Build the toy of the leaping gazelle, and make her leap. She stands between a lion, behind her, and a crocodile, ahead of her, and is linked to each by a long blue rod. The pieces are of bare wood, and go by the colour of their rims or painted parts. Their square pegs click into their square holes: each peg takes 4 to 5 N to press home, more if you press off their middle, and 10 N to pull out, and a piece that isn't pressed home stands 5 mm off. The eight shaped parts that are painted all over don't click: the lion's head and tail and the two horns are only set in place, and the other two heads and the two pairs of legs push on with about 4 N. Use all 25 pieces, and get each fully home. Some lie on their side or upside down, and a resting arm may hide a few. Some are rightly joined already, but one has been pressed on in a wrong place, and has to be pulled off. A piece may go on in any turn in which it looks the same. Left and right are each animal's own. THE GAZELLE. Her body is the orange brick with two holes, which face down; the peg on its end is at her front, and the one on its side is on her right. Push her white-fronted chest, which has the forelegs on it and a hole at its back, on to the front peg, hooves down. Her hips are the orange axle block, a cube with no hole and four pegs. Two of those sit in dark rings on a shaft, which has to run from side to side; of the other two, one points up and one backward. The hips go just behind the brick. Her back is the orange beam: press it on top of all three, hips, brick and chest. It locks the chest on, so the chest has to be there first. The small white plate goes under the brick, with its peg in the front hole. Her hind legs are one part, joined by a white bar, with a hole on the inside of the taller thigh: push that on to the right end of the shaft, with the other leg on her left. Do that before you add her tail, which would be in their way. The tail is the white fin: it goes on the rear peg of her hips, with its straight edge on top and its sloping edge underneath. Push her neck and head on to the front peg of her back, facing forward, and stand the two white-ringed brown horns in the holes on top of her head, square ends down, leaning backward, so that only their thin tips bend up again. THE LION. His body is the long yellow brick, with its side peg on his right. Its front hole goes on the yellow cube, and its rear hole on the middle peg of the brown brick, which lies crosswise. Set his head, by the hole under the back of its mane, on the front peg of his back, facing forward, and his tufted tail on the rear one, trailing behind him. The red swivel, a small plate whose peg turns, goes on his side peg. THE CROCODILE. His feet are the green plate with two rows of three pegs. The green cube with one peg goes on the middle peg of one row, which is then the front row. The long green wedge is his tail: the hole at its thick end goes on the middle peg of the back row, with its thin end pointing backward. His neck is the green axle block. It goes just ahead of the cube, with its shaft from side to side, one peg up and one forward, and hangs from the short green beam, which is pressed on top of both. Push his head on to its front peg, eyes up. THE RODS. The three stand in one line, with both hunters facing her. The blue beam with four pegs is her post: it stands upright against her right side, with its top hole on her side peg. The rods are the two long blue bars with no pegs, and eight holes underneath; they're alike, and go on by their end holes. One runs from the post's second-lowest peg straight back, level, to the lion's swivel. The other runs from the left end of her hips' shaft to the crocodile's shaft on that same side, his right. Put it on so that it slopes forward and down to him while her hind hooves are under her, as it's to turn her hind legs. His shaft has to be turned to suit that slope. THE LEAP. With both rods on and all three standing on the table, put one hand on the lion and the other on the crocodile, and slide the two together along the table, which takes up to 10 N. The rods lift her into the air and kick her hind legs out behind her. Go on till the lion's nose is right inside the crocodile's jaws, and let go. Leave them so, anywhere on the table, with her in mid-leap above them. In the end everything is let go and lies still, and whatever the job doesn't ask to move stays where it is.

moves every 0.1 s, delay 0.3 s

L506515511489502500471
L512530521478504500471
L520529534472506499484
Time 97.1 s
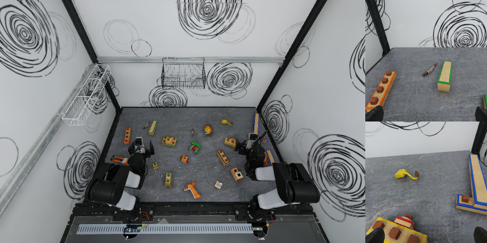C550 R597698377508528596600503491093 L441692372487513598599507513093

L525524539469508498500
L529525536465508498500
L531531532461509498500
L534538522456509499500
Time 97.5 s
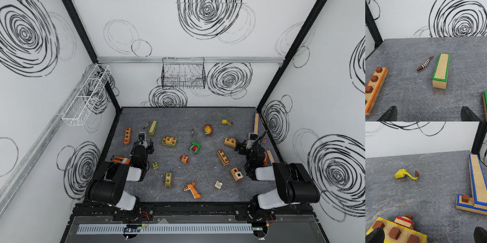C550 R597698377508528596600503491093 L445695382490529595599509507064

L535542514454508499500
L534537501453507499500
L532533492453507499500
L529525478453505500500
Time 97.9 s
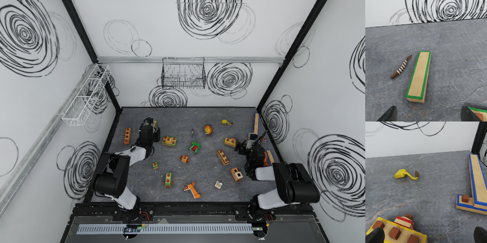C550 R597698377508528596600503491093 L456697397499557582600509496064

L526520469452504501500
L524513457452504502500
L521507448451503502500
L517501440453502503500
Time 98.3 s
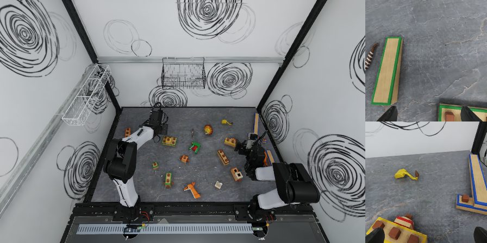C550 R597698377508528596600503491093 L467699401503583556599505486064

L515495437454501504500
L513497447463501504500
L511499459472501503500
L505509468480500503500
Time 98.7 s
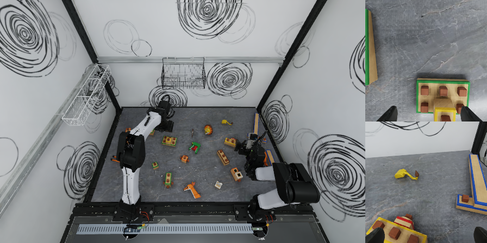C550 R597698377508528596600503491093 L475696394503597523598501481064

L500516476486500503500
L498514483490499503500
L498512487492500502500
L499509488493500502500
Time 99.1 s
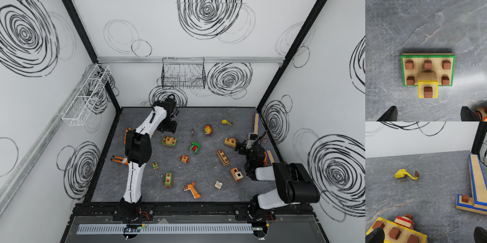C550 R597698377508528596600503491093 L479695389502600508598500480064

L499509488493500502500
L499509488493500502500
L499509489493500502500
L499509488493500502500
L499508490494500502500
L500506491495500501500
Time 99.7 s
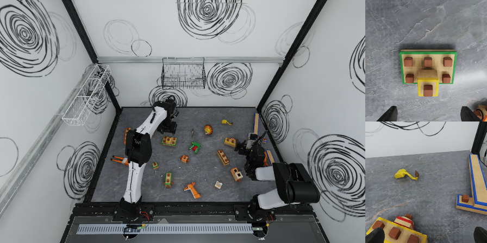C550 R597698377508528596600503491093 L478697387501600505598500480064

L499505491495500501500
L499505491495500501500
L499505491495500501500
L499505492495500501500
L499505492495500501500
L499505493496500501500
L499503494497500501500
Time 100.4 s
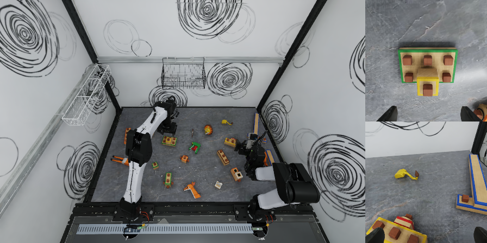C550 R597698377508528596600503491093 L478697387501600503598500480064

L500503495
L500503495
L500503495
L500503495
L499503495
L499503495
L499502495
L499502496
L499502496
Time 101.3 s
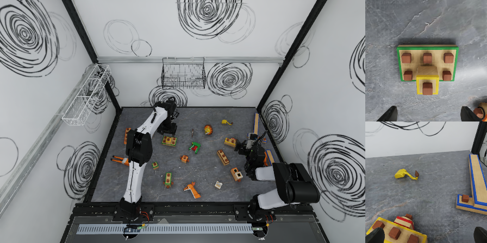C550 R597698377508528596600503491093 L478698386501600502598500480064

L499509497
L498515498499499500500
L498522498
L499522502
L500516505503499499500
L501509508504499499500
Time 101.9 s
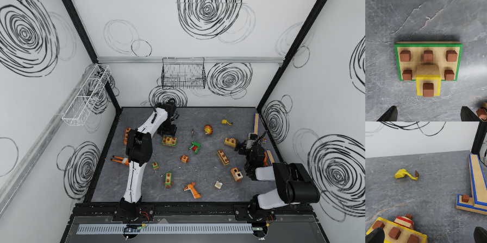C550 R597698377508528596600503491093 L478703384499600498598500480064

L501503508504499499500
L500503506503499499500
L500505504
L499507503
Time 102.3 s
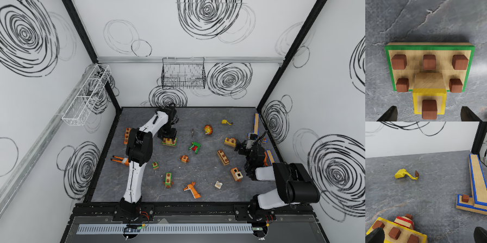C550 R597698377508528596600503491093 L477708383499600498598500480064

L499507503
L499508504
L499508503
L500505503
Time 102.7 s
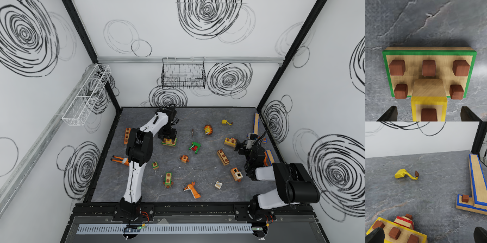C550 R597698377508528596600503491093 L478711384500600499598500480064

L500503503
L499501503
L499501502
L499501501
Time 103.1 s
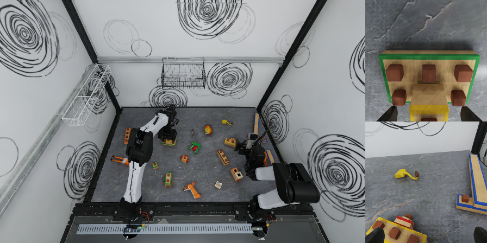C550 R597698377508528596600503491093 L478712384500600499598500480064

L499501501
L499501501
L499501501
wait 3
L499501501500500500460
L500501500500500500460
L500500500500500500473
L500500500500500500487
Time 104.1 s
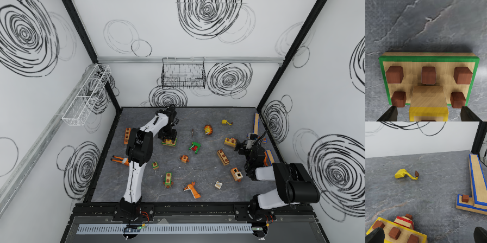C550 R597698377508528596600503491093 L478712385500600500598500481046

L500500500500500500487
L500501500500500500487
hold
hold
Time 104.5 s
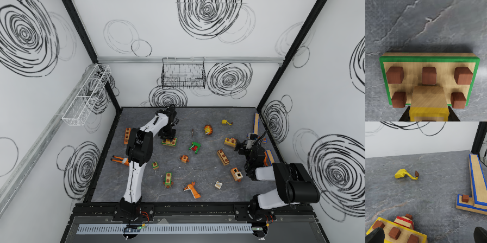C550 R597698377508528596600503491093 L478712385500600500598500481032

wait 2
R488497502499494501500 L500491496498500500490
R476493505498487502500 L500482492497501500490
R469488506499479501500 L508471492497502495490
R464480508501473499500 L517461494499503491490
R455470509505469503500 L536454494501506480490
R446463509509466507500 L552451490502509472490
R437458506511463510500 L563445482502512466490
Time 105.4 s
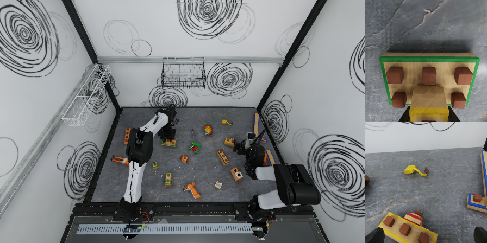C550 R592698378497531595600504502093 L478710383501600497598498481032

R431456501513461511500 L569436478503514463490
R431456486517460507500 L568428474504516461490
R434455472520461503500 L566426472505516460490
R443454456525463499500 L560425470505517460490
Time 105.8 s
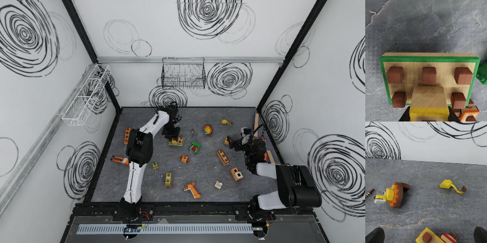C550 R576687382462521590593509537093 L493701379527596492593472475032

R449453445529464497500 L557425466504517460490
R457456436531466496500 L551424464504517461490
R461461433532468495500 L546423462504518461490
R467470444527475495500 L537428465504516466490
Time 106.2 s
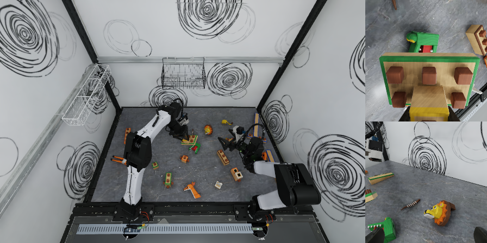C550 R558677373432506573573501568093 L510685370556581485574443465032

R471477455522481496500 L529433468505514470490
R476486474514488498500 L517450477505510479490
R479493487508492499500 L509464485505506487490
R487497495504496500500 L504473491506504491490
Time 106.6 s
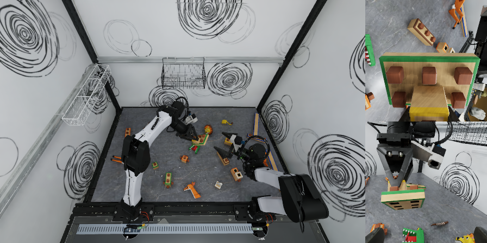C550 R547669359416495554554480582093 L520672361573564477553425460032

R493497500 L503477493506503493490
R498494502 L503476494506503493490
R499493501 L503475494506503492490
R499494502 L503474494506503492490
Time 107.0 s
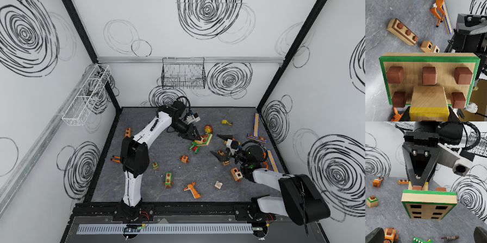C550 R541668354411493545545474585093 L522668358577558473546421459032

R499494502 L503474494506503492490
R499494502 L503474494506503492490
R499494501 L503474494506503492490
R499494501 L503474494506503493490
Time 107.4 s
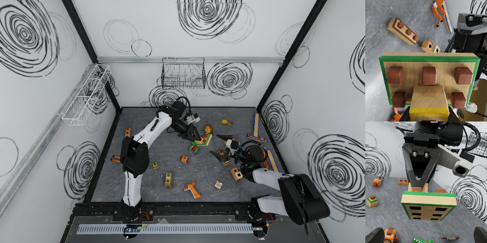C550 R541668353411493545545473585093 L522668358577558473546421459032

R499494502 L503475494506503493490
R499494502 L503475494506503493490
R499494502 L503475494506503493490
R499494501 L503475494506503493490
R499494501 L503474494506503493490
R499494502 L503476495506503493490
R499494502 L503481496505502494490
R499494502 L503487498504502496490
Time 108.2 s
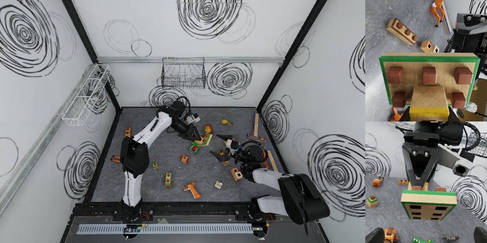C550 R541668354411493545545473585093 L523667358577558473545421458032

R499494501 L502490499503502497490
R499494501 L502491499503502497490
R499494501 L502491499502501497490
R499495502 L502491499502501497490
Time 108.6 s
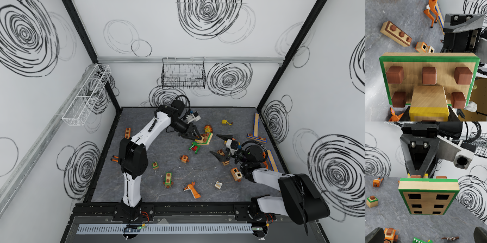C550 R541668354411493545545473585093 L523664357579556474542421456032

R499494502 L502491499502501497490
R499495501 L502491499502501497490
R499496501 L502491499502501498490
R499496501 L502491499502501498490
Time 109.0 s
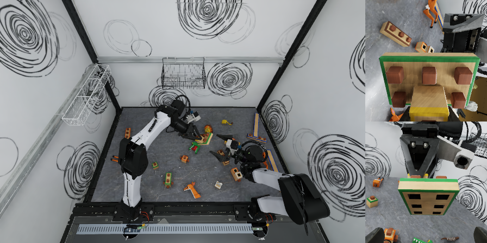C550 R541667354411492545545473585093 L523664357579556474541421455032

R500496502 L502492499502501498490
R500496502 L502492499502501498490
R496497503 L502492499502501498490
R491497504500501500500 L502492500502501498490
R486495507 L501492500502501498490
R484495510 L501492500
R489498511499503500500 L501494499
R491501511498503500500 L501495499
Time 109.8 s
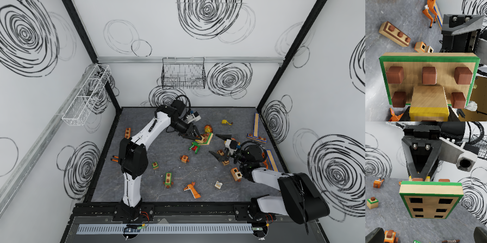C550 R538666353410492543544472585093 L523663357579555474540420455032

R492501511498503500500 L500495500
R491500510 L500495499
R492499509 L500495499
R493500508 L500495500
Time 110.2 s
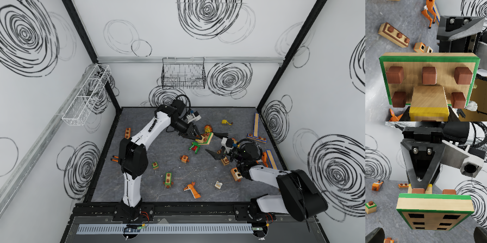C550 R535665355410491543544472585093 L523663357579555474540420455032

R493500508 L500495500
R492501508 L500495499
R493501507 L500495499
R496501506 L500495499
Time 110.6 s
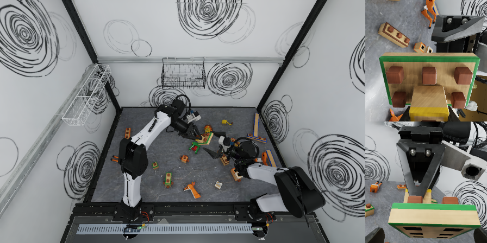C550 R532665357410491544544472585093 L523663357579555474540420455032

R498501505 L500495500
R500501505 L500495500
R499501504 L500495499
R499501504 L500496499
